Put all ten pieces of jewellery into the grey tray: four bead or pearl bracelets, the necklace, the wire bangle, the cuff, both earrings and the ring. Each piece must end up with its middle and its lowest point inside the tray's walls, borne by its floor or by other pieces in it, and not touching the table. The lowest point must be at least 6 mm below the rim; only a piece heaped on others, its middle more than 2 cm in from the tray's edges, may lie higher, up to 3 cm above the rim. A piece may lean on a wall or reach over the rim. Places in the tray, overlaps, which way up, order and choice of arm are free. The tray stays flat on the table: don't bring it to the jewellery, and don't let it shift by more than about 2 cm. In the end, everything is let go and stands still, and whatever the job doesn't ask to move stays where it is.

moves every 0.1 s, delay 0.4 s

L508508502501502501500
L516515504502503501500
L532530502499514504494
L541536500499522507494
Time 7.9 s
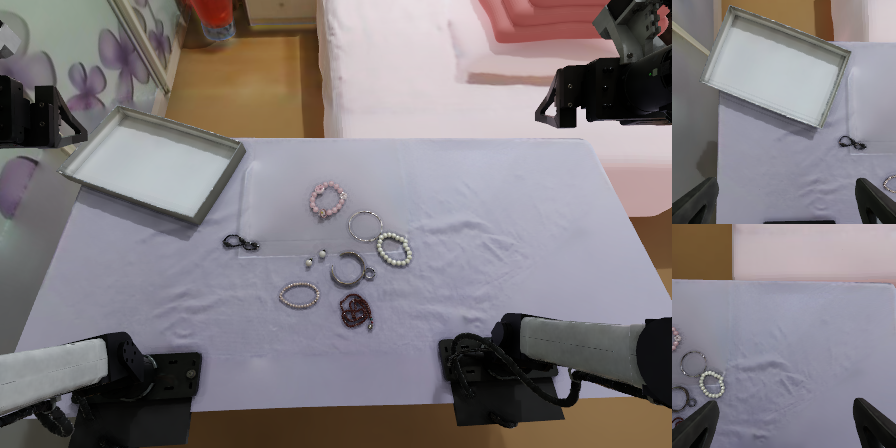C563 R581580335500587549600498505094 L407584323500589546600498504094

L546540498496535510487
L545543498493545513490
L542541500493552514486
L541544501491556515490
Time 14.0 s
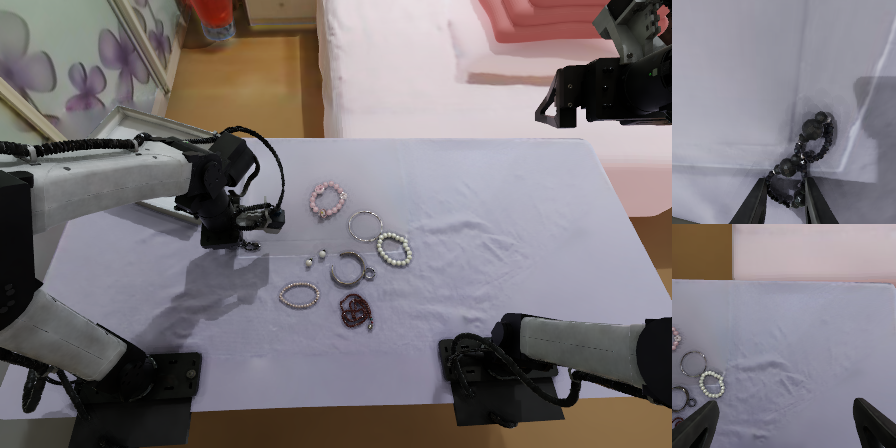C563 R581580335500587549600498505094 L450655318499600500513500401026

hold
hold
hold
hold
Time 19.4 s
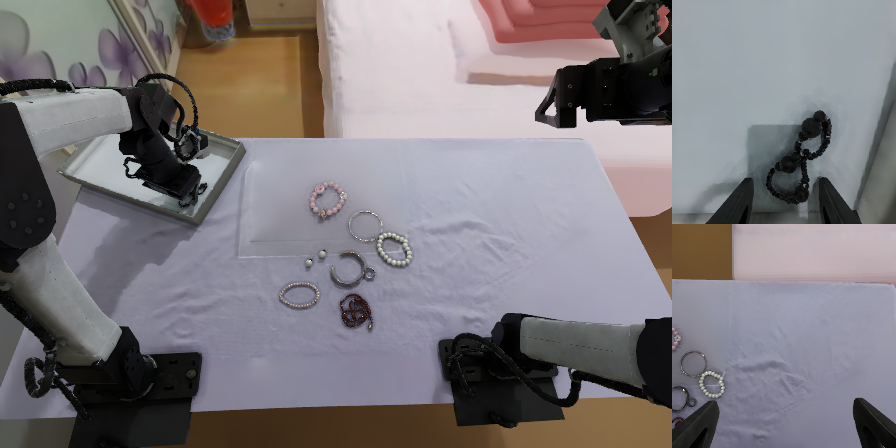C563 R581580335500587549600498505094 L420653342499600499592501462045

L500472488495500500500
L509452488495501500500
L518439487496501500500
L542449488498505500500
L565467486498508500500
L580489480496513500500
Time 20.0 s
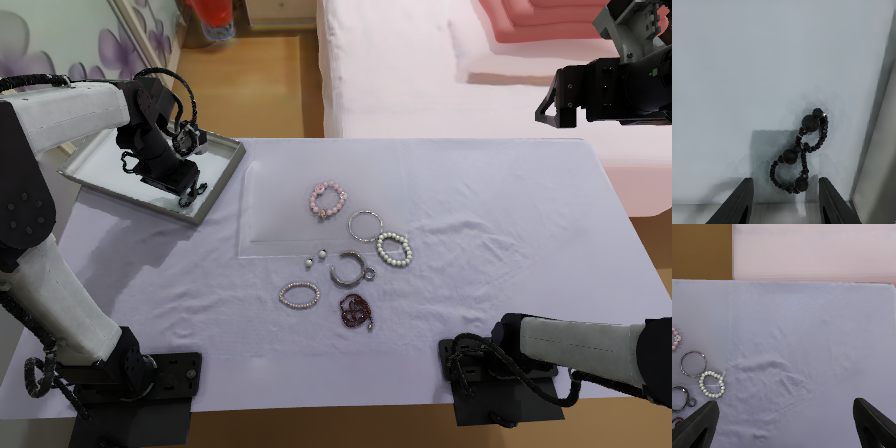C563 R581580335500587549600498505094 L420649343499600499592501462045

L581500479495514501500
L578505482494515502495
L576509485494516502495
L575514485493517503495
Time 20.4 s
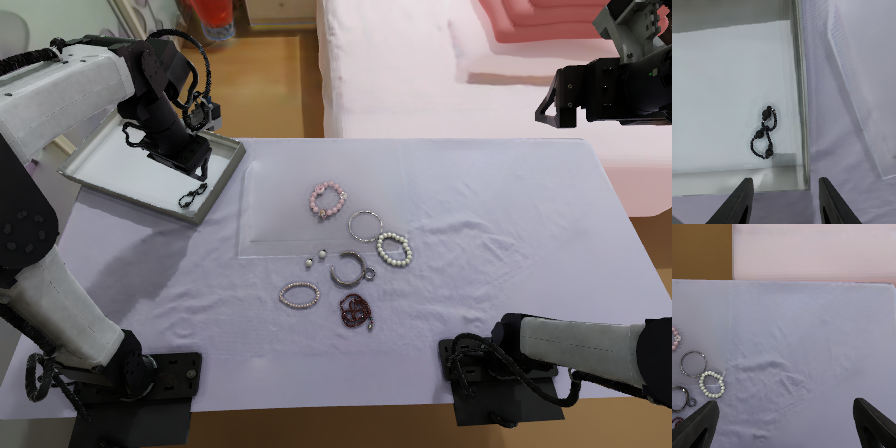C563 R581580335500587549600498505094 L435634344499600503589502454045

L573515483492518504500
L571514485493516504500
L569514486494513504500
L557521487495508504500
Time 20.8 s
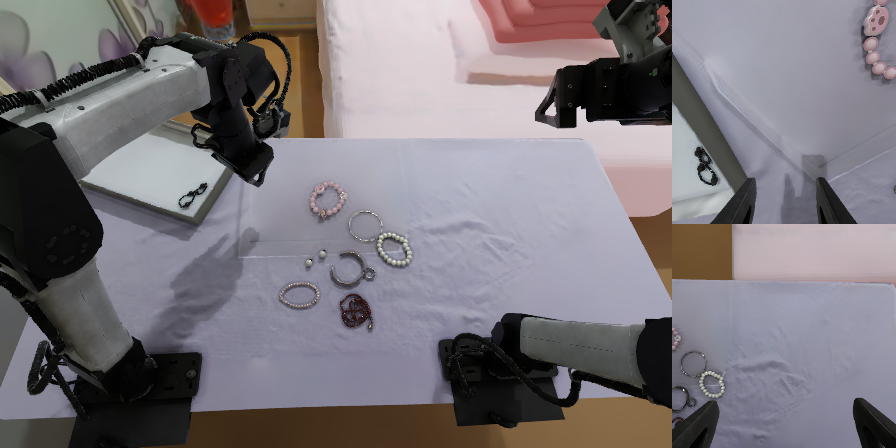C563 R581580335500587549600498505094 L464632341501600505577502436041

L547528489495505504500
L525534490494502505500
L510537492494500506500
L499529493495498505500
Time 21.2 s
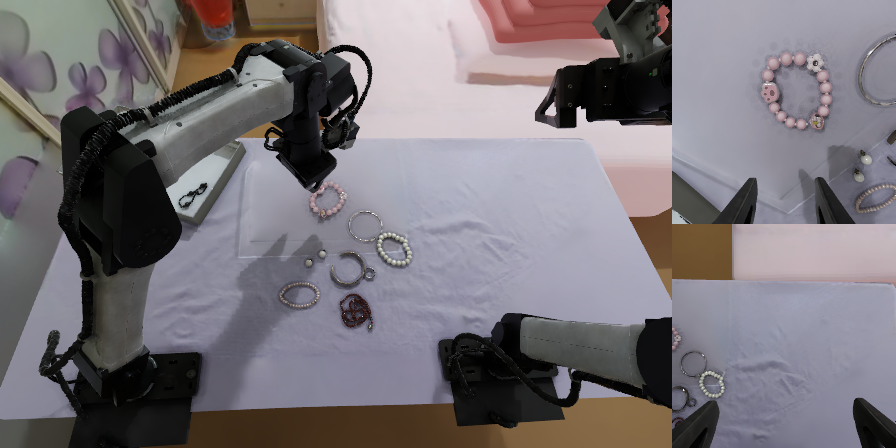C563 R581580335500587549600498505094 L492633340503600505563502423040

L496521495496498504500
L496519496497499504500
L496518496497499504500
L496518497497499504500
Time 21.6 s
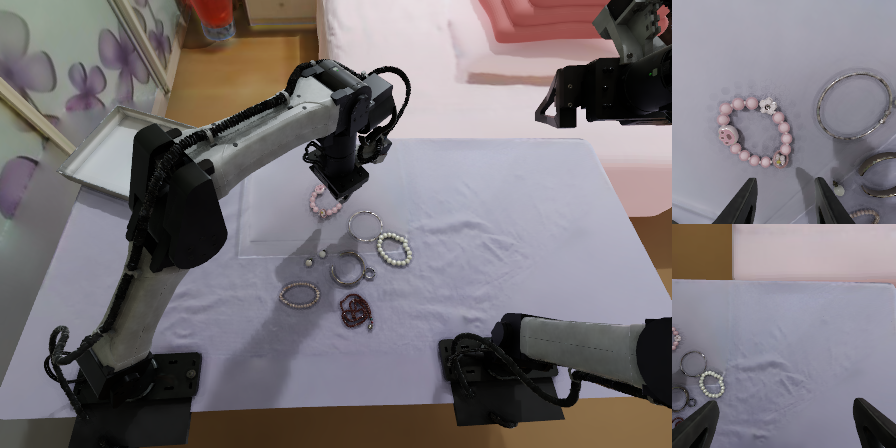C563 R581580335500587549600498505094 L503639337502600503559502420040

L496518497497499504500
L496517498497500503500
L498514498498500502500
L499508500
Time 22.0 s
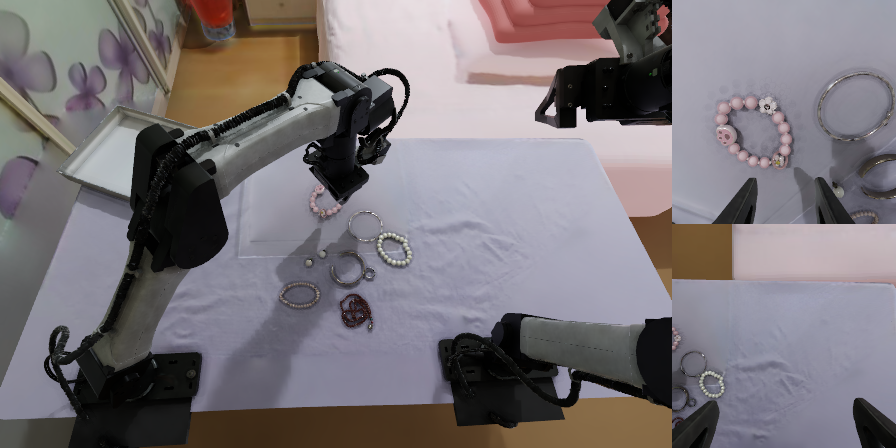C563 R581580335500587549600498505094 L503639337501600503560501420040

L502501502
L502499503
L502498502
L501498501
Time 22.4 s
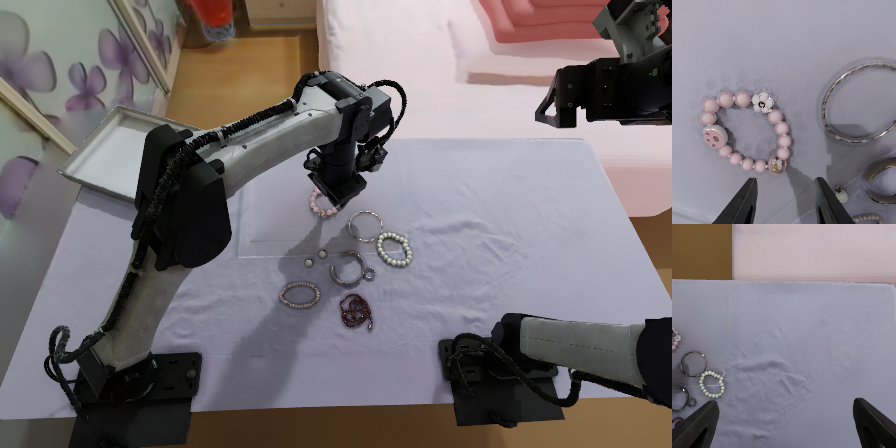C563 R581580335500587549600498505094 L501644336498600499561501421040

hold
hold
hold
hold
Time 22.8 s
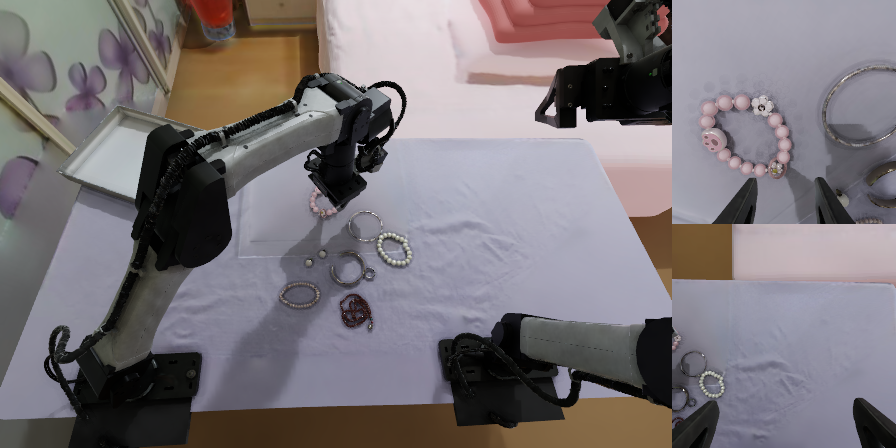C563 R581580335500587549600498505094 L502644336498600500561501421040

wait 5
L502506503
L504513505502500498500
L503522505
L501530502
L499526500500500501500
L500520501
L500514501
L497514499499500502500
L497510498
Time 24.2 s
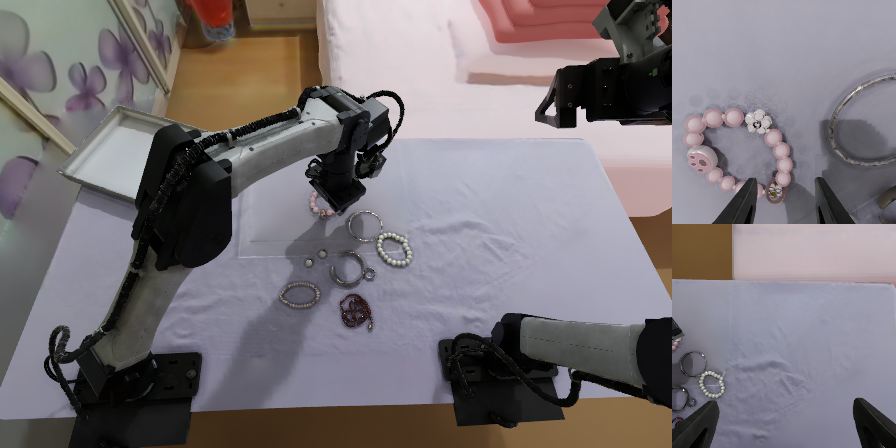C563 R581580335500587549600498505094 L502650336499600500561501421040

L497509498
L497508498
L497508498
L497508499
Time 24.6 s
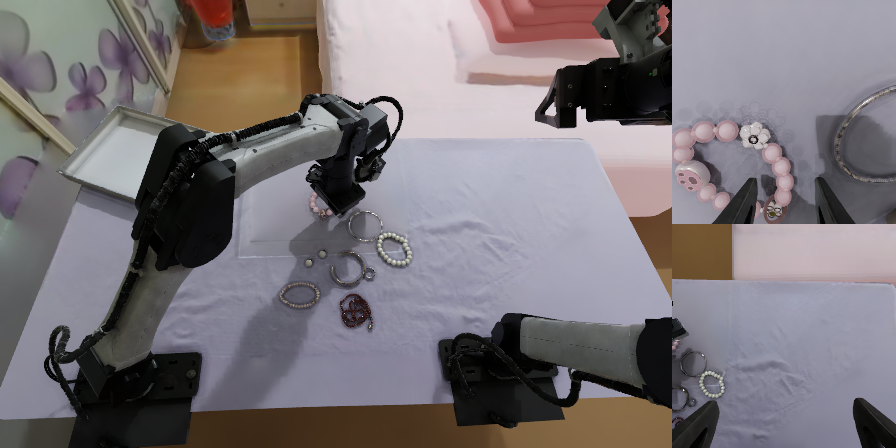C563 R581580335500587549600498505094 L502653337500600501561501421040

L497508499
L497507499
L497505499
L498502499
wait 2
L499501500500500500460
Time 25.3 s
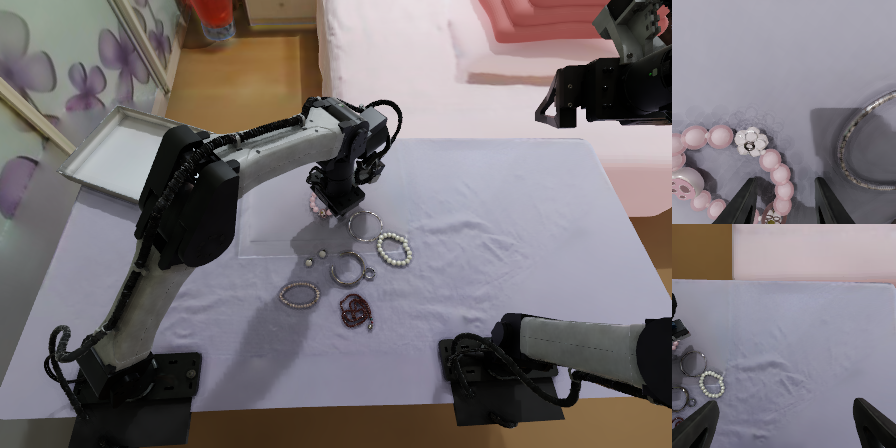C563 R581580335500587549600498505094 L502654336499600500561501421040

L499501500500500500460
L499500499500500500482
L499500499499500500490
L499500499499500500490
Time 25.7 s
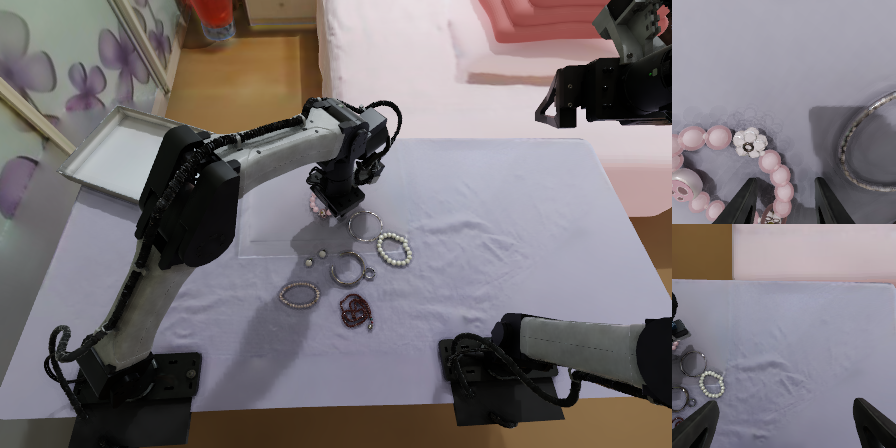C563 R581580335500587549600498505094 L502655336498600500561501421029

L499501499499500500490
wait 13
L495487495498500502490
L492474491496500504490
L484454497497499503490
L478434506499498500490
L459440522503494497490
L440449530504490496490
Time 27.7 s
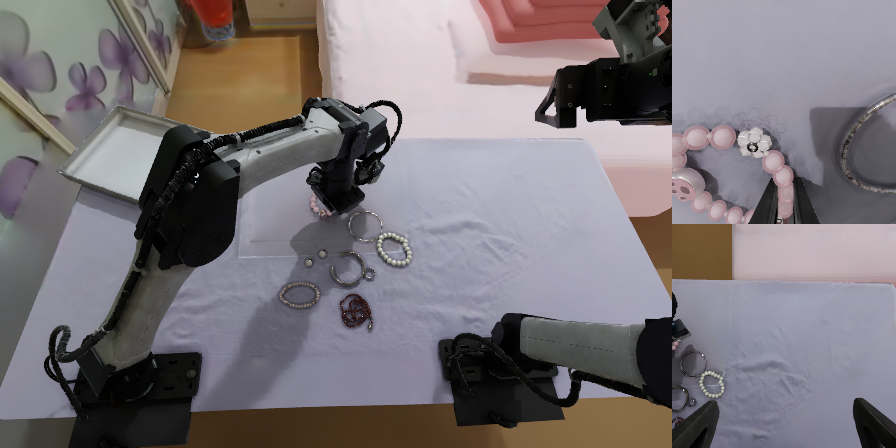C563 R581580335500587549600498505094 L502655336498600500561501421011

L424460530504485497490
L422466530505483497490
L426471530506481497490
L431474532507481497490
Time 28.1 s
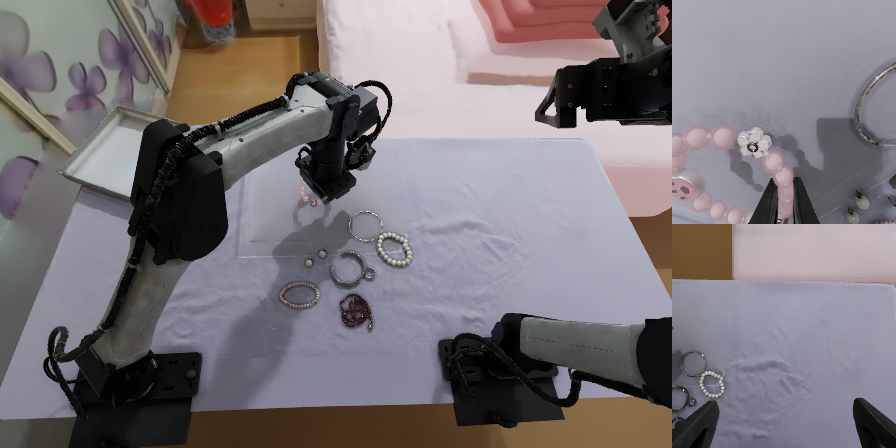C563 R581580335500587549600498505094 L494646340496600497565500424011

L432475535509482497490
L431475537509483497490
L433479538511487498490
L437483540512491498490
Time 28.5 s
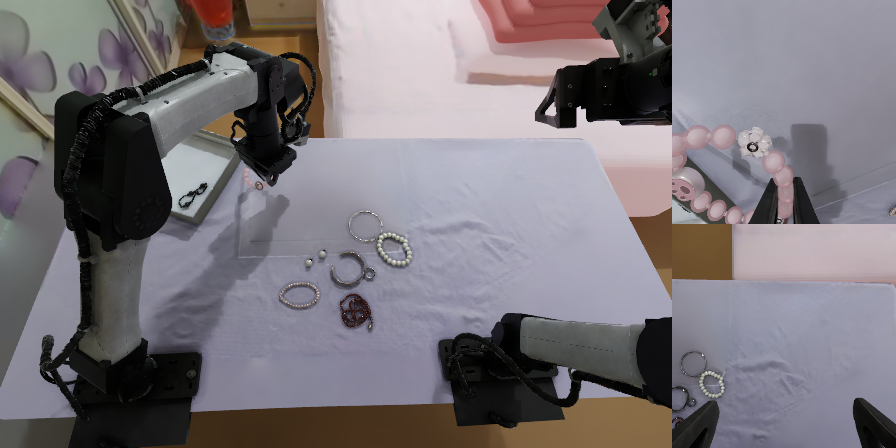C563 R581580335500587549600498505094 L465643348495600492581499442011

L455497537512497498490
L470510534512502499490
L488518523508504500490
L498523511504505500490
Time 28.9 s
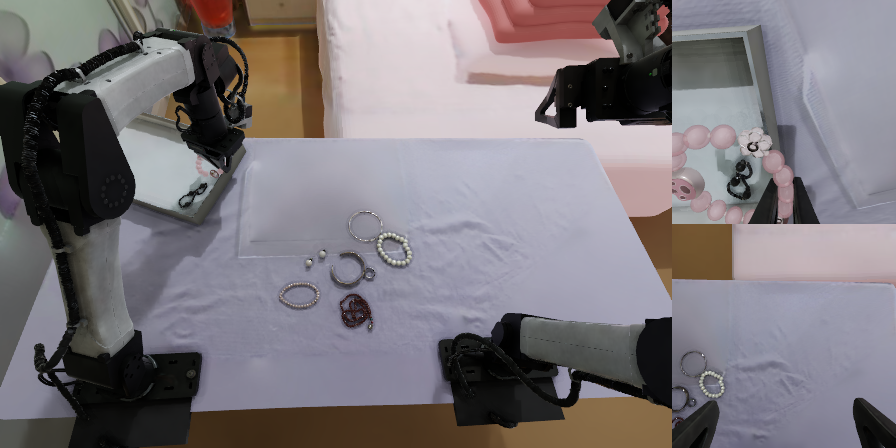C563 R581580335500587549600498505094 L440643356497600491592499461011

L503517508503505500490
L503508511505504500490
L504501514506503500490
L504499514506503500490
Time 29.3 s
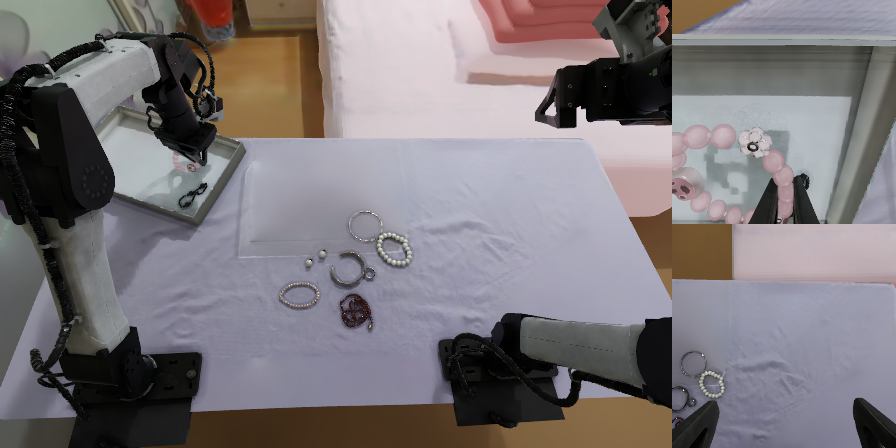C563 R581580335500587549600498505094 L428647361499600496594500466011

L504498512505503500490
L503498510505503500490
L503498510504502500490
L503497510504502500490
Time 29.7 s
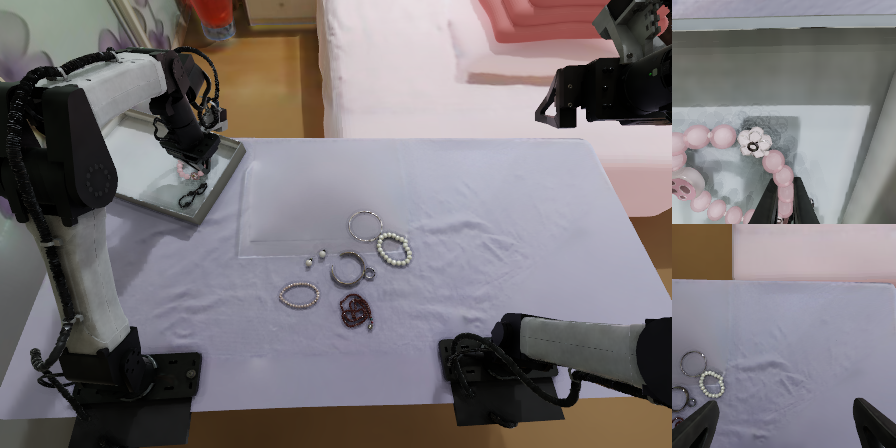C563 R581580335500587549600498505094 L428652361499600495593499465011

L504495511504502500520
L504495511504502500520
L504495511504502500516
L504494511505502500500
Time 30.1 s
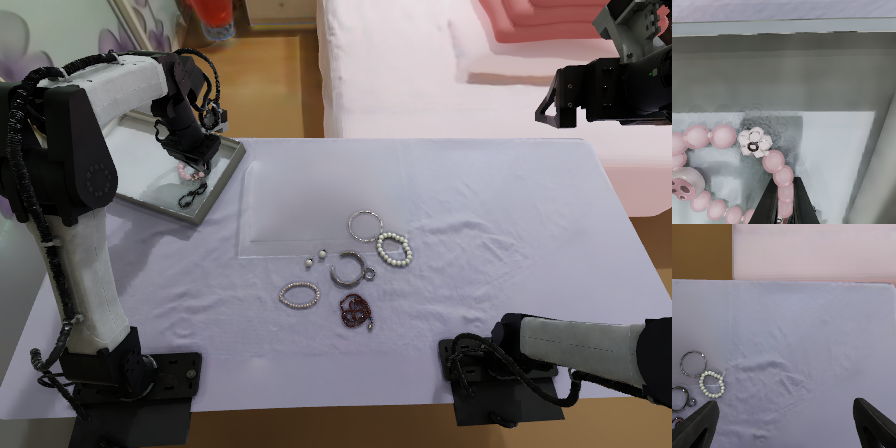C563 R581580335500587549600498505094 L428653361499600495593499464011

L503493511505502500500
L503494510504502500500
L503494508504502500500
L502496505
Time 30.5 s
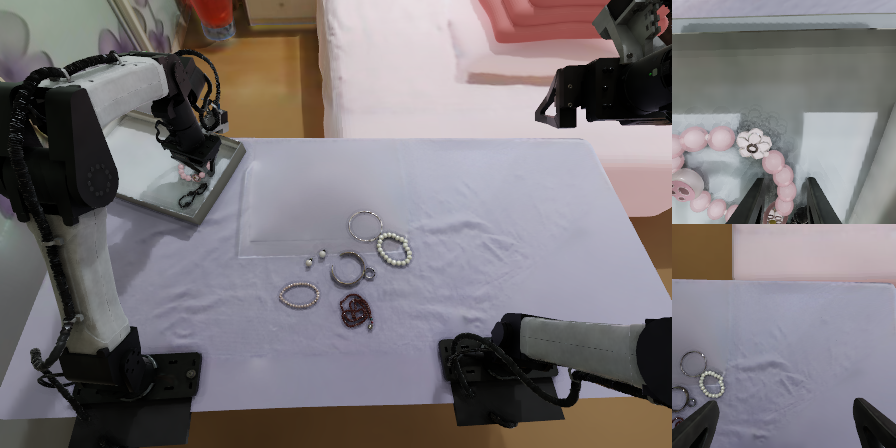C563 R581580335500587549600498505094 L428654361499600495593499464029

L501498501
hold
hold
hold
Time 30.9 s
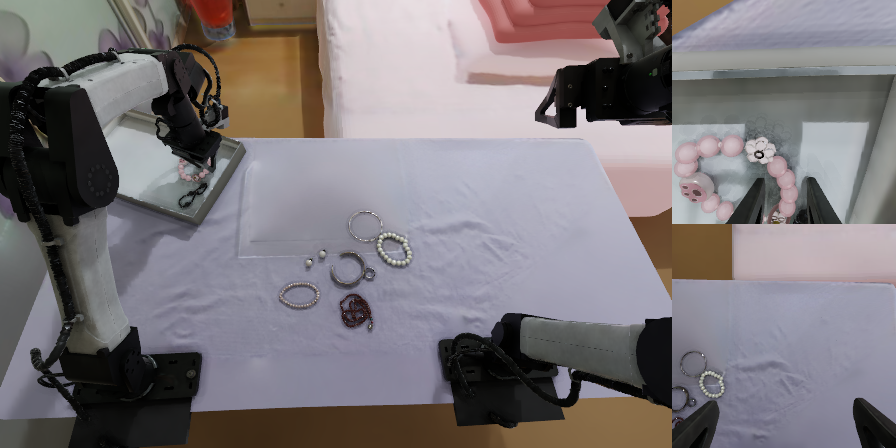C563 R581580335500587549600498505094 L429653363499600499593500463029

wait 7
L499486494498500501500
L498473490495500501500
L504453486497500501500
L510435485500501501500
L526444467501507500505
L539457452502512500505
L547477434500520501511
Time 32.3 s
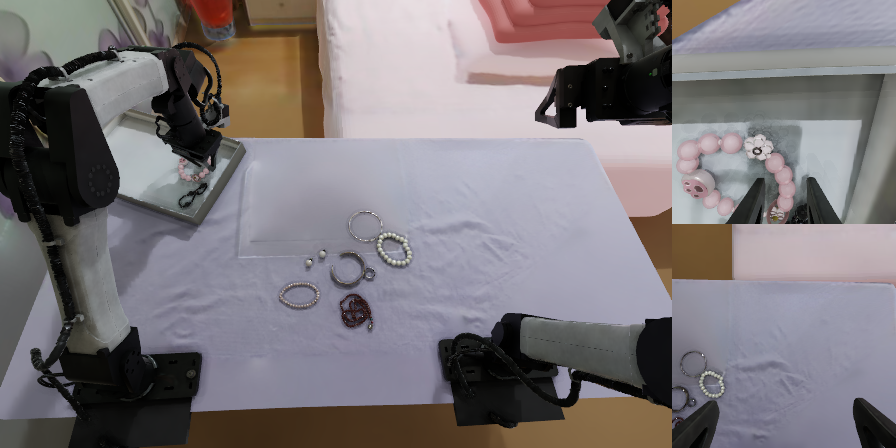C563 R581580335500587549600498505094 L429650363499600498593500462029

L549493430499526501508
L547501435500533501513
L546501440501537500510
L547500442502540499515
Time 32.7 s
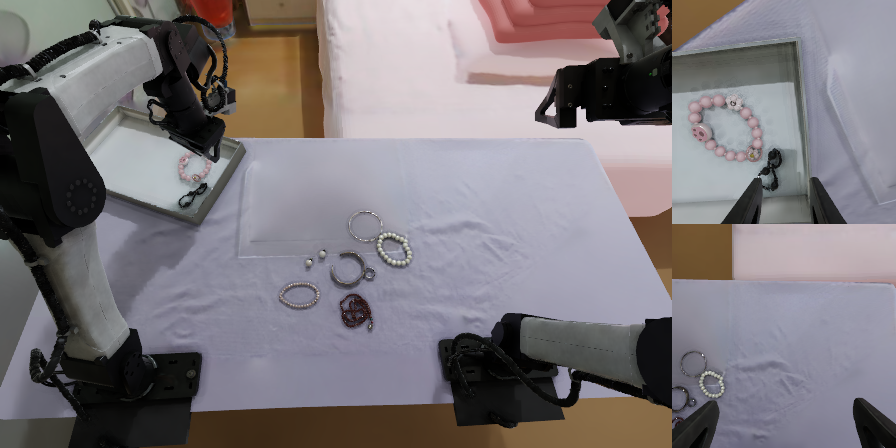C563 R581580335500587549600498505094 L438635354500600502588501453035

L548499442503541499510
L548499441503539499513
L548500441502537499509
L546502444502531498510
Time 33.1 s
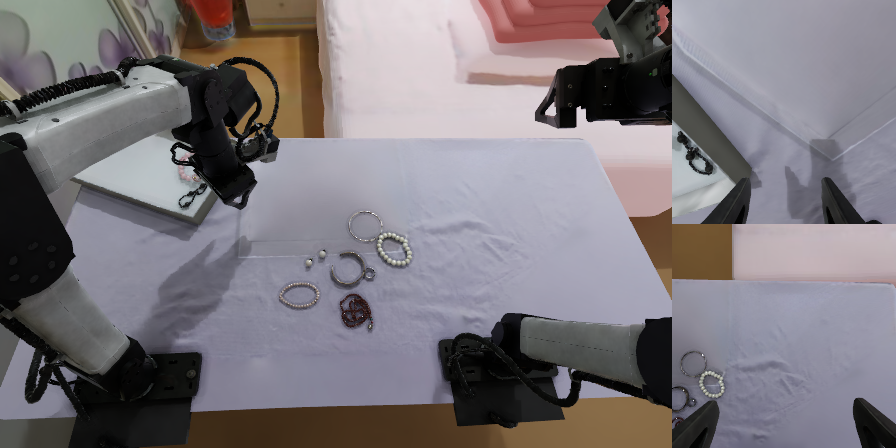C563 R581580335500587549600498505094 L455635330498600498566499425051

L544503447502525498506
L537509456502516498505
L532514465502509497500
L518519478501502499500
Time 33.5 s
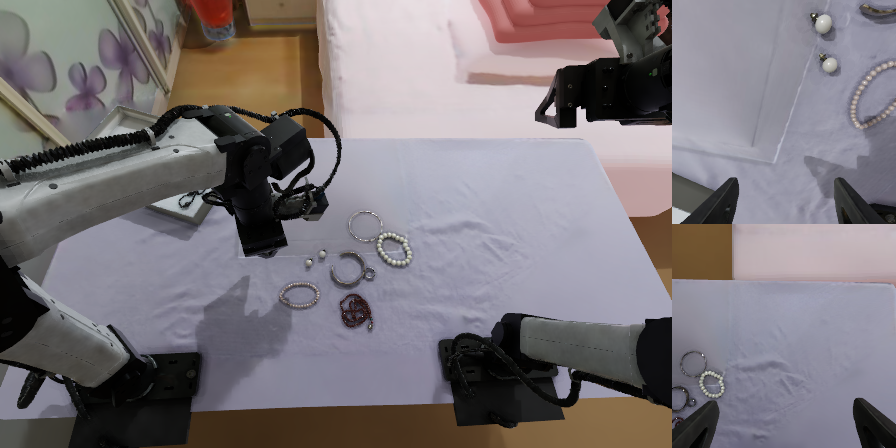C563 R581580335500587549600498505094 L472636308499600499527500404067

L507523488
L502518497500495501500
L500513500500495501500
L502507502500495501500
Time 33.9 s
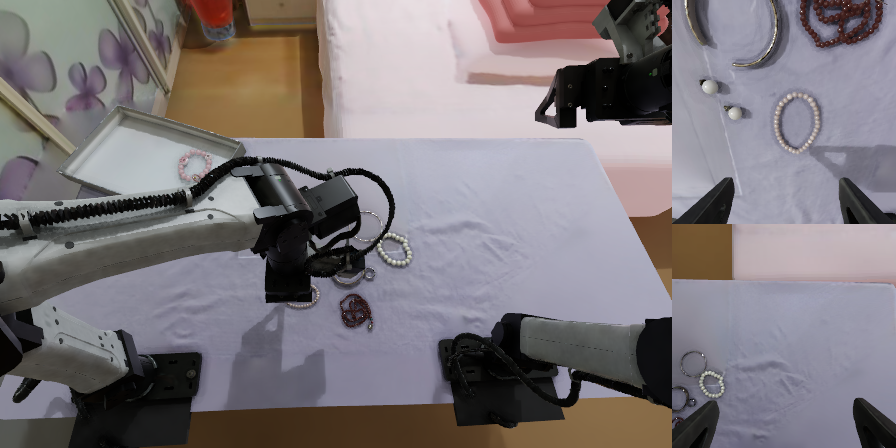C563 R581580335500587549600498505094 L485638292500600500502500400072

L500507502500496501500
L499507501499496502500
L499507501499497502500
L498507500499497502500
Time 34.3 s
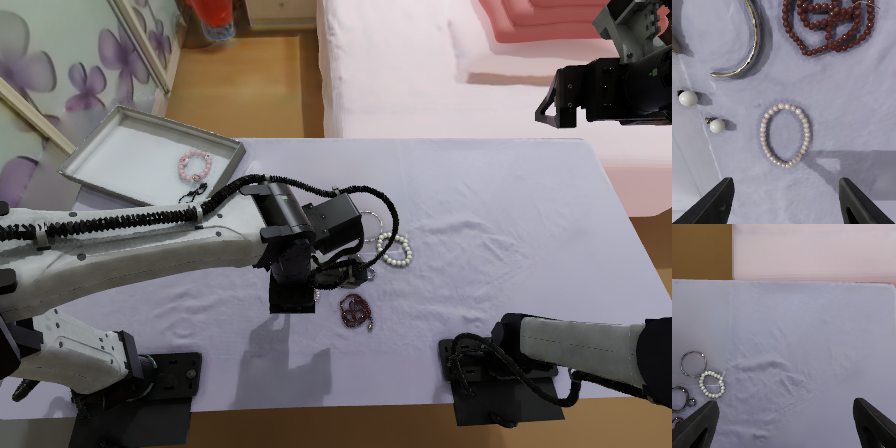C563 R581580335500587549600498505094 L486642290501600501502501400072

L498504500
L499502500
hold
hold
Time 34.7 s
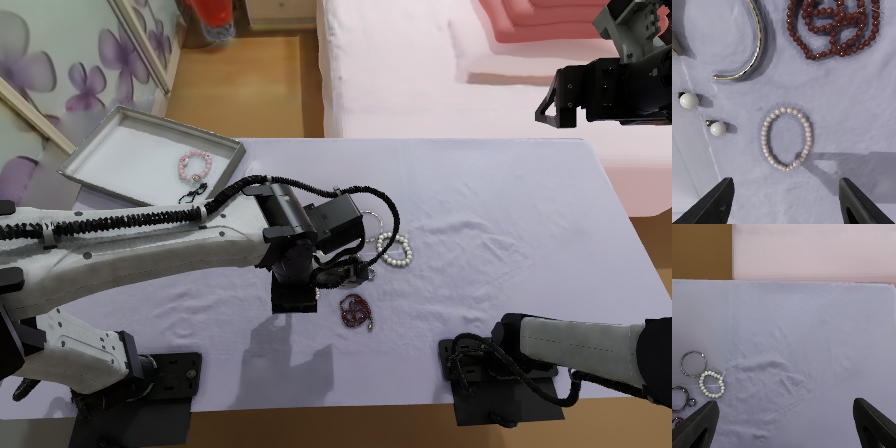C563 R581580335500587549600498505094 L486643290500600501504501400072

L502508501501500500500
L504515503501500498500
L503523502
L503526501
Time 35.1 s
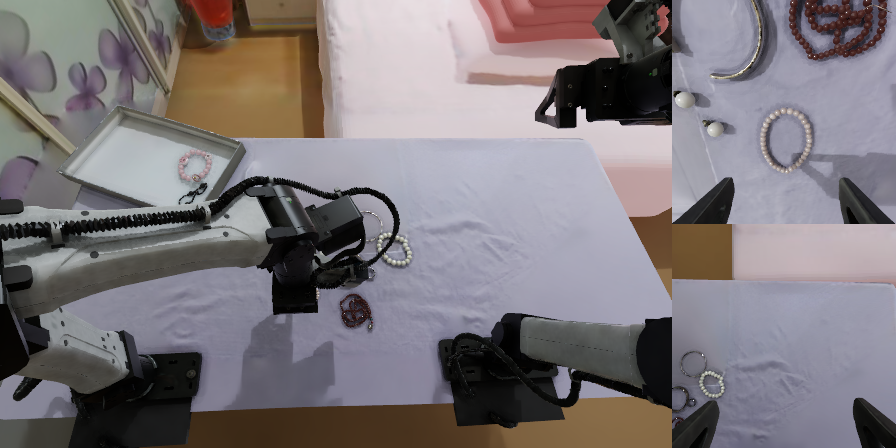C563 R581580335500587549600498505094 L486643290500600500506501400072

L503522501501501499500
L503517502
L503511502501500499500
L502506501
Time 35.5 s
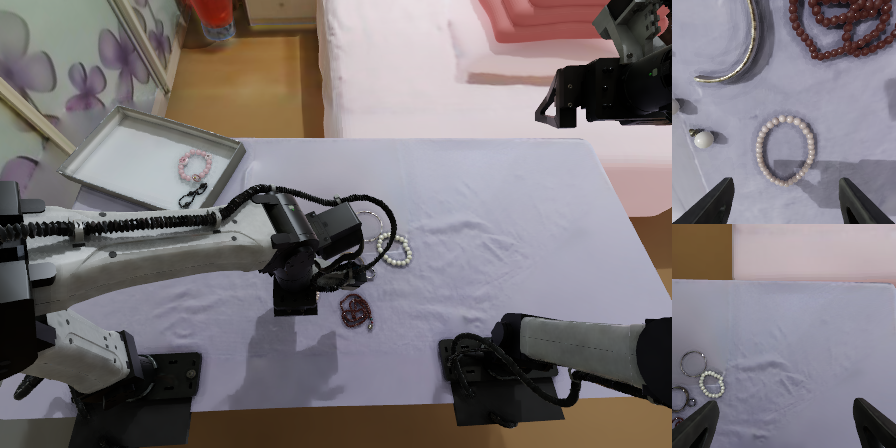C563 R581580335500587549600498505094 L485649290499600500506500400072

L501503501
hold
hold
hold
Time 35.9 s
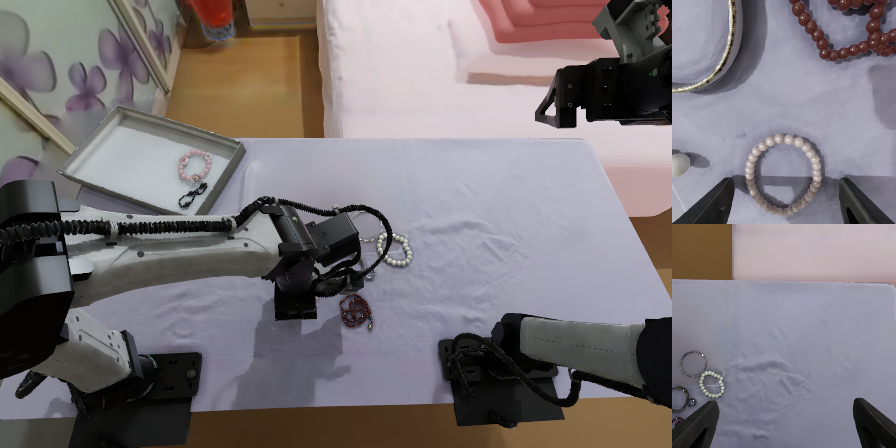C563 R581580335500587549600498505094 L485654290499600500506500400072

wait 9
L500501500500501500460
L500502499500501500460
L500501499499501500460
L499501499499500501460
L498501499499500501460
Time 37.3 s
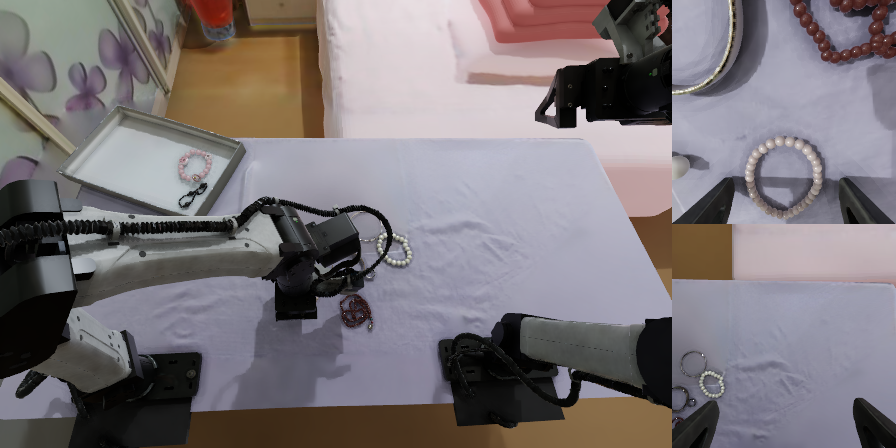C563 R581580335500587549600498505094 L485654290499600501506501400064

L499501498499501501460
hold
hold
hold
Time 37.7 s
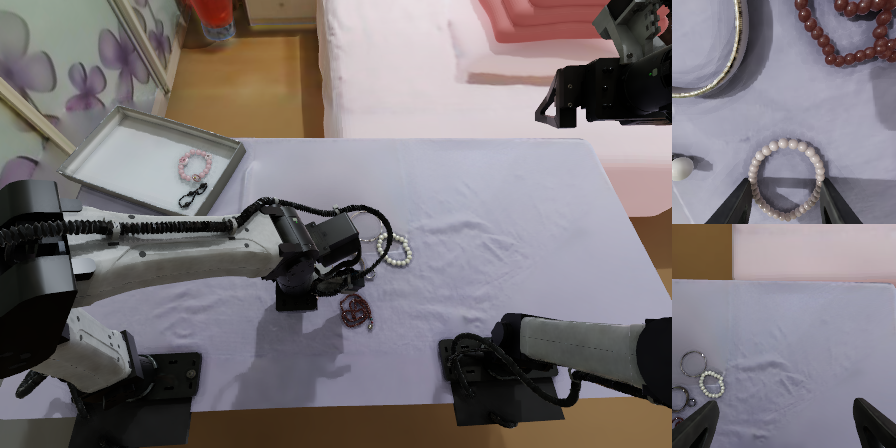C563 R581580335500587549600498505094 L485655290500600501506501400046

hold
L494488496498500503490
L489476494497500505490
L483455500497500504490
L481435509498499502490
L468437528501496498490
L453447542503492495490
L436466546501488498490
L432479545500486499490
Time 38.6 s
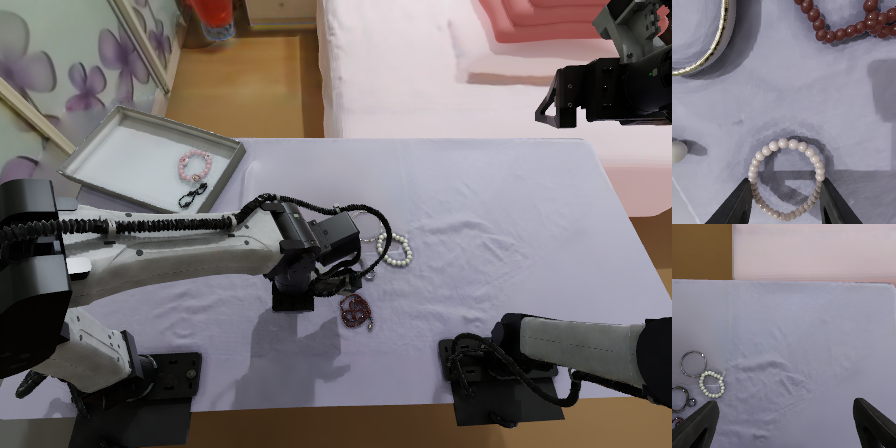C563 R581580335500587549600498505094 L483651290495600498506499400046

L431487541499484500490
L432488539500482500490
L434487539500480500490
L436487541500479500490
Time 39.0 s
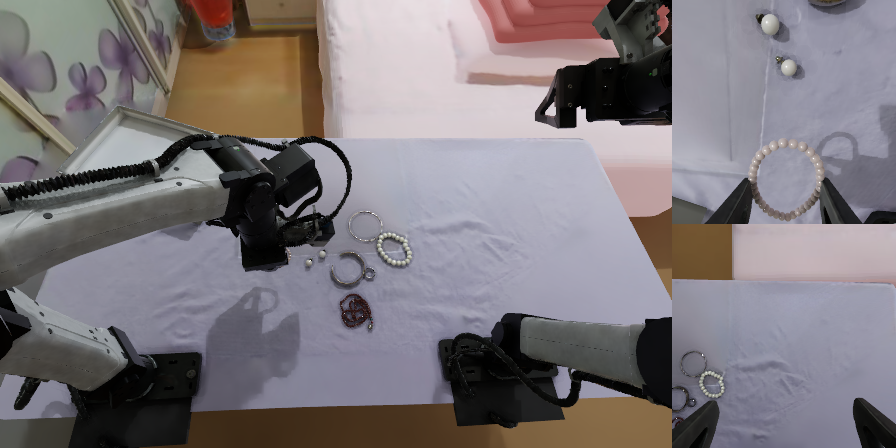C563 R581580335500587549600498505094 L470639306499600501522501402045

L438486545500479500490
L439487547500480500490
L438487546500482500490
L438487546500484500490
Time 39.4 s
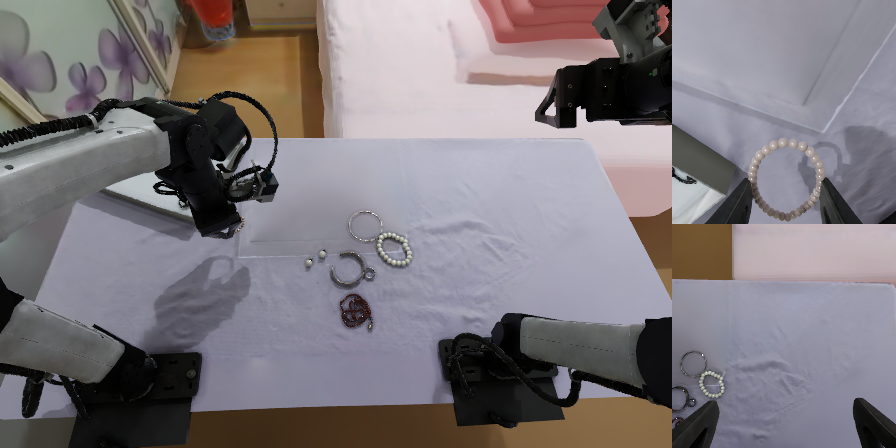C563 R581580335500587549600498505094 L447639321499600499547500412045

L441493545501489500490
L444499544502493500490
L459512532
L472521522502501500490
